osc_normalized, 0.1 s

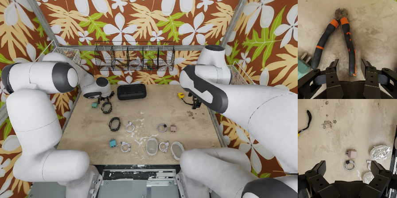R 331 -305 300, 0 0 -100, -100 -1 0, 85. L 584 293 30, 35 20 -91, 48 -88 -1, 42. Camera -121 -53 880, 63 -1 -77, -1 -100 0

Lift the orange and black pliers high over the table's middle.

[0.000, 0.000, 0.000, 0.000, 0.000, 0.000, -1.00, 0.000, -0.002, 0.003, 0.000, 0.000, 0.000, 0.00]
